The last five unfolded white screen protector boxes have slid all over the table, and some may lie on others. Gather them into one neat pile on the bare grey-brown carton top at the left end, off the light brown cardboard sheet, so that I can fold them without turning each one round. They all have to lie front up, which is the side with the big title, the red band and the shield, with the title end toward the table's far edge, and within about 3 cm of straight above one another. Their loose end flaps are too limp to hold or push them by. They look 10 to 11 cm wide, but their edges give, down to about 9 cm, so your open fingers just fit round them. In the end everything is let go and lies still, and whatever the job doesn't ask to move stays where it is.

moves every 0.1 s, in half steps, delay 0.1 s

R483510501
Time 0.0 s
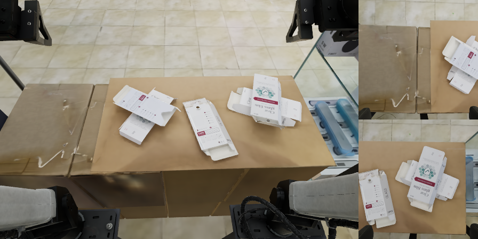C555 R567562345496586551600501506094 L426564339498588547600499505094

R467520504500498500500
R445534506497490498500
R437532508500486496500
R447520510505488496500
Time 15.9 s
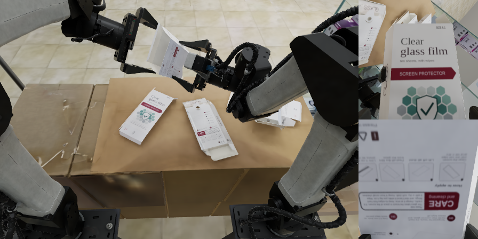C555 R498588361408490537533431564082 L491583358588547508532430564094

L504506500
L504506500
L504506500
L502506501
L501506503
L501506503
L501506503
L501506503
L499504502
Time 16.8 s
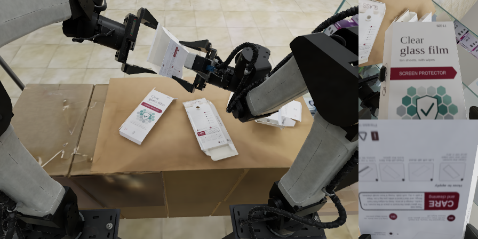C555 R498588361408490537533431564082 L492583358588547508532430564094

hold
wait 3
L508500495502502501500
L514500492502504501500
L519500488500506500500
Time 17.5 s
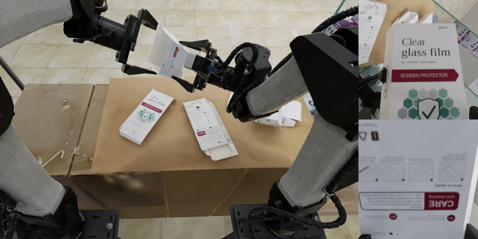C555 R498588361408490537533431564082 L492583357588547507532430564094

L514500492
L511498493
L511498493500502500500
L510498495
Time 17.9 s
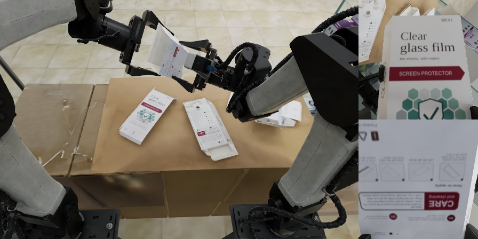C555 R498588361408490537533431564082 L494583356588547505534430563094

L511498493498502499500
L511498493498502499500
L509498494
L505498496
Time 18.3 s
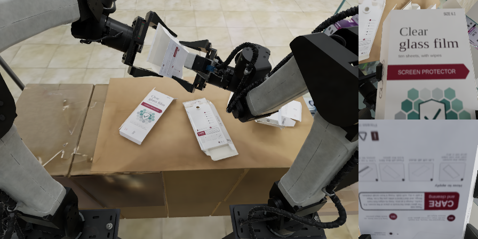C555 R498588361408490537533431564082 L496583355588547503535430562094

hold
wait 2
L500498500498498499495
L500498500498500499495
L500498500498500499492
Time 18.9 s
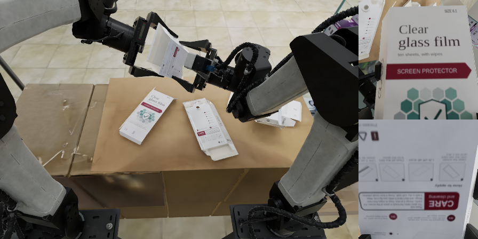C555 R498588361408490537533431564082 L497583355588547502535430563091

L500498500500500500492
L500500500497500501492
L500500500497500501492
L500500500497500501495
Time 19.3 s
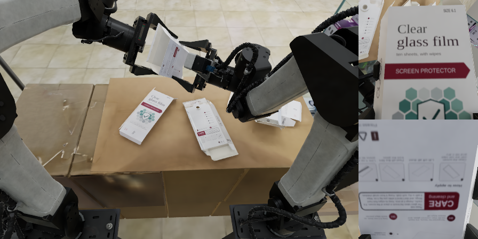C555 R498588361408490537533430564082 L497583355589546502535430562086

L500500500497500501506
R500500500500500500514
R500500500500500500513
R500500500500500500508
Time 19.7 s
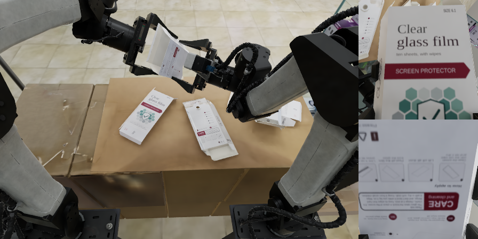C555 R498588361408490537533430564089 L497583355588547502535431563086

L500494500
L500494500
L500496500
R516500493 L484488500
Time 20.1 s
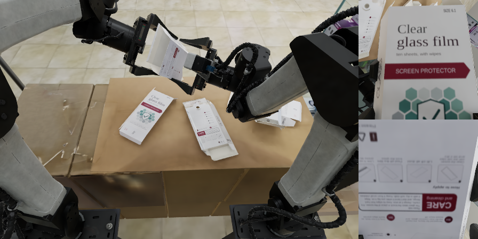C555 R498588361408490537533431564093 L497583355588547502535431564086

R533502487 L469482497
R551508477493506500500 L443484494509500505500
R561518465484510500500 L417496490510502511500
R542514465484506500500 L430506488508502510500
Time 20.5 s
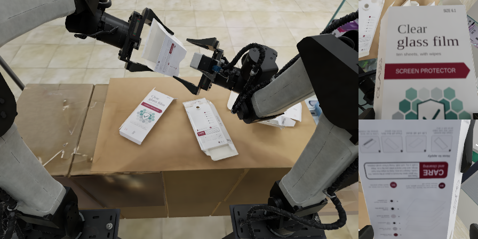C555 R503588361409491541536431563093 L493580355588547503535430562086

R530516469478510498500 L430516481515506521500
R526530476466514498500 L426530476521508531500
R522538478464514497500 L438528479520508529500
R527546486460522497500 L425530481524508533500
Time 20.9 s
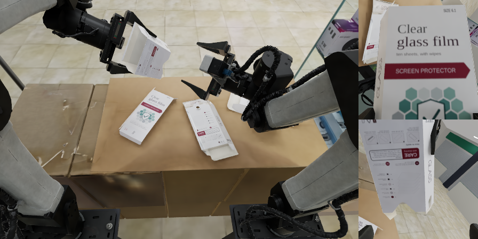C555 R508587356412493546539435565093 L482582353585553504541430559086

R531554488455526496500 L418530476528510538500
R527554490460524497500 L432524477524508533500
R526554488457524497500 L426526472526508534500
R527562486453528497500 L421532464528510538500
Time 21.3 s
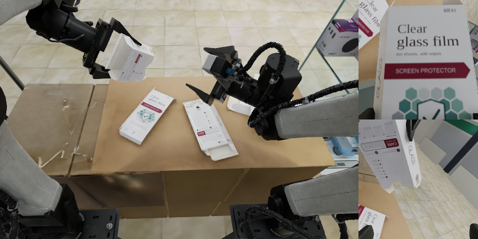C555 R512589354417500556546442568093 L472586353577563508551431551086

R523558486460522497500 L433530464521508534500
R522558483458524496500 L426538464522508537500
R523566481454526495500 L423544465525510541500
R519562481460522497500 L433540469521508534500
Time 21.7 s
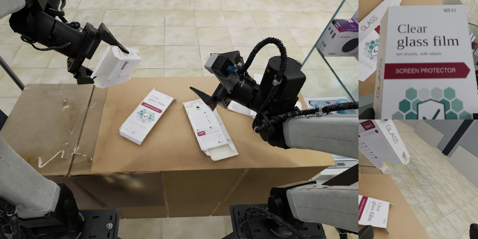C555 R515592352425510565554452569093 L463590350568572513562434543086

R521564480457524497500 L424540475527508537500
R524572479453528497500 L420542477531510542500
R520564479460522497500 L431538482528508535500
R521562477460524497500 L425538485530508539500
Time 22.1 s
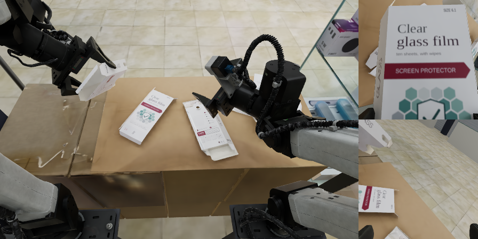C555 R518595350433520571561462569093 L454596346558579517571440537086

R523568477455528496500 L418542488532510543500
R518562478462522498500 L429538490528508538500
R521558477460524497500 L425540489531508542500
R522560478458528496500 L419544491534510544500
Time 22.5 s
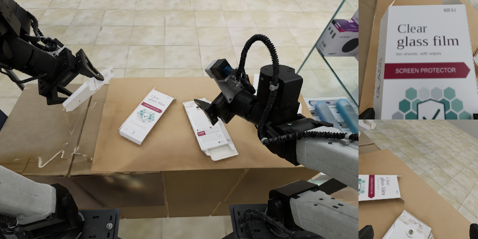C555 R520601347441532574568471567093 L445601344548585524579447529086

R517548480467522496500 L429538490528508538500
R519540484467526496500 L423538493531508542500
R520538486466530498500 L419542495533510546500
R513526489472524500500 L430536493529508541500
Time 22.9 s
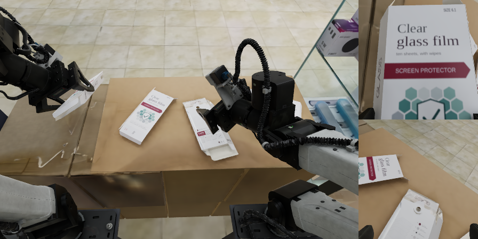C555 R523608343451547573575480563093 L436607341537587532587455522086

R516528489471526499500 L423538496531508545500
R517530487468530499500 L417540499535510547500
R511522490475524499500 L428534496529508541500
R512530488471526499500 L422536497531508545500
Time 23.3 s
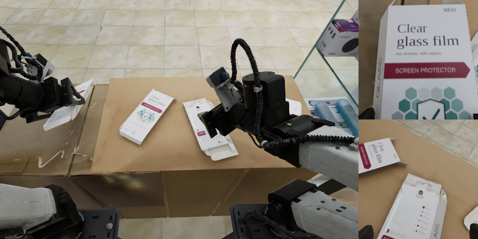C555 R524612341460557571582488556093 L427614339526588540592465516086

R515540486467530496500 L420538501534510548500
R512536488472524497500 L430532500530506544500
R513538487469526497500 L426536499530506546500
R513540487467530496500 L422536505534508551500
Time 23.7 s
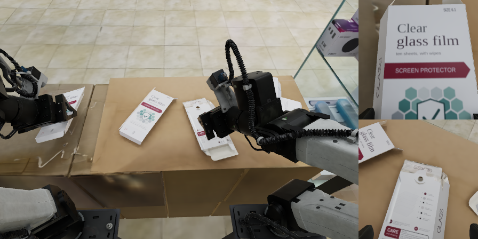C555 R526616339468567567588494548093 L419621337516586548596476511086

R509534489472524497500 L432530501530506546500
R507536488472524497500 L437526504526506542500
R509534489473524498500 L440518510526506539500
R504534489474522496500 L442524507521504534500
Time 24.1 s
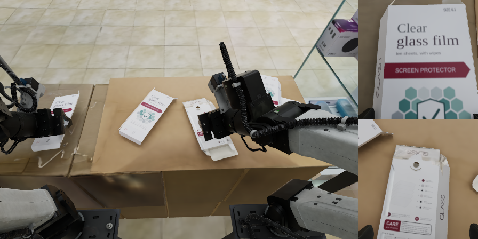C555 R527621338477576561592498538093 L412628335506583556599488507086

R502526492482516499500 L460520504517504526500
R502528492485512498500 L472522504511504521500
R501530494489510498500 L478520505511502516500
R500532493490508497500 L482524503508502514500
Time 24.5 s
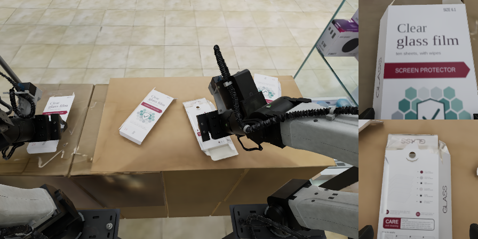C555 R527624336481581556595501531093 L408631336501580560600496505086

R497532493492506498500 L485524498507500511500
R499528495492506498500 L487518499507500511500
R499530497495504497500 L487518499507500511500
R499530497 L488518497507500511500
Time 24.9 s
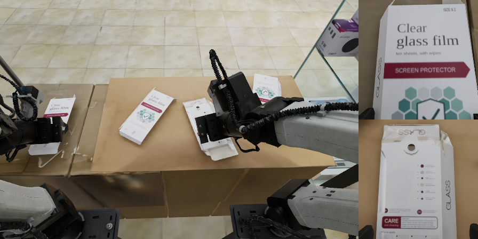C555 R527627336483583553596501529093 L407634336500580561600497504086

R497530498 L490520497505500510500
R498528496 L490514497505500510500
R499524497 L489510498506500509500
R500520500 L490506497506500509500
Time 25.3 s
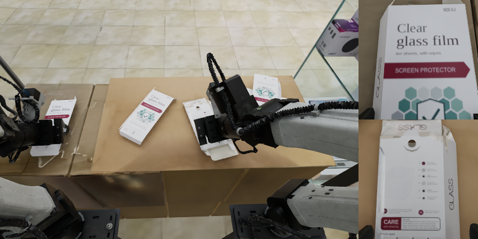C555 R527628335483583553596501529093 L407636336500579561600497504086

R500518500 L491506495506500509500
R501520498 L492506493504500509500
R501520498 L492506493504500509500
R502516497 L493502496505500508514
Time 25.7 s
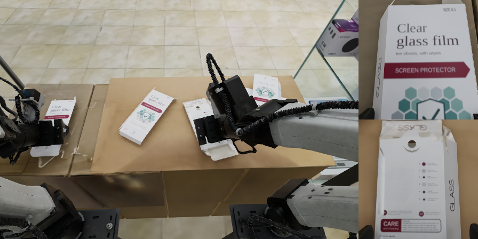C555 R527629335484583553596501528093 L407637336499579562600498504086

R500508500 L492500498503498507508
L494498499502498504506
L493494503
L496496502
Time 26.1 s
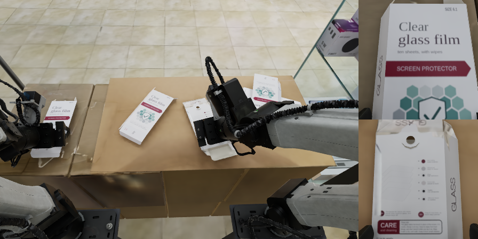C555 R527631335484583553596500528093 L406637336497578563600500504093

L497496501
hold
hold
hold
hold
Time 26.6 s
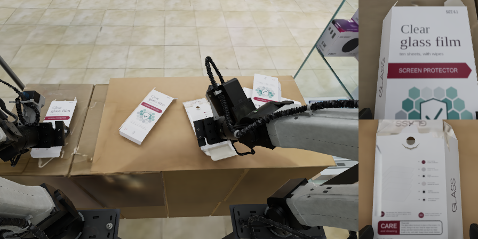C555 R527631335484583553596500528093 L406637336497577563600501504093

hold
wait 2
R503512495495500497500 L501486498
R505522491491500495500 L504472498
R505522491491500495500 L505470499
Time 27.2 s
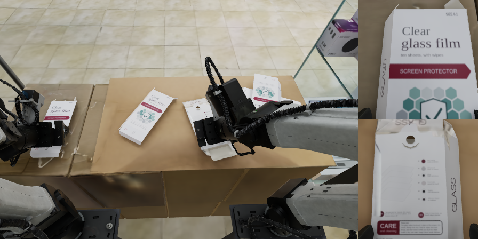C555 R527632335485584552596500528093 L405636336496577564600502504093

R503516495495500497500 L507470500
R501508498 L506472501496500495500
R497506501 L502470504
R496504502 L503470507
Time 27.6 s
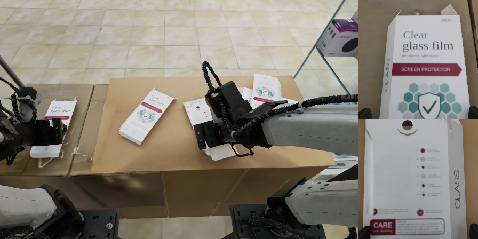C555 R527634334487586549596499528093 L406632335495577564600503505093

R495502504 L504476505
R498504503499502502500 L504476505
R497504501 L506474506
R497504501 L505474508
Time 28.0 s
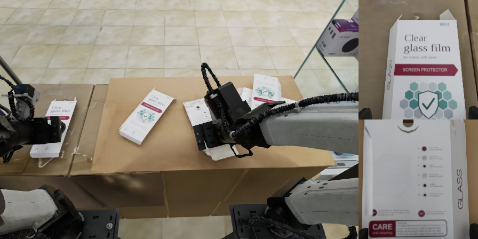C555 R527635334487586549596499528093 L406629335495577564600503505093

L504478509
L505486508
L504488509
L502486508
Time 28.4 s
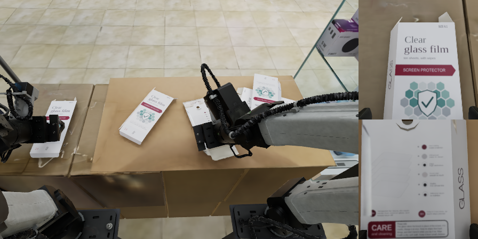C555 R527636334487587548596499527093 L406628335495577563600503505093

L501486510
L502488508
L502496504
hold
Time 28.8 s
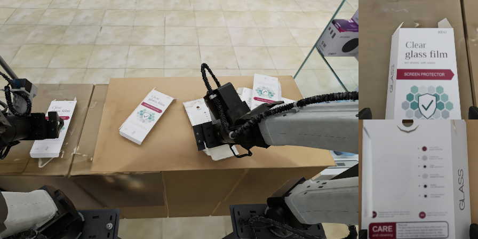C555 R527636334487586549596499527093 L406626336495577563600502505093

hold
hold
hold
hold
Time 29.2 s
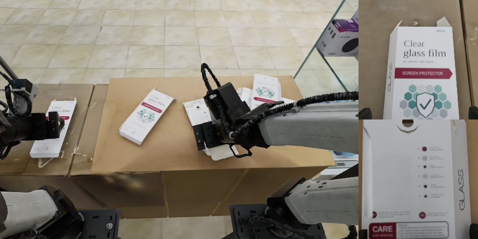C555 R527636334487586549596499527093 L407626336496578563600501505093

R500500500500500500495
R500500500500500500495
R500500500500500500492
R500500500500500500492
R500500500500500500492
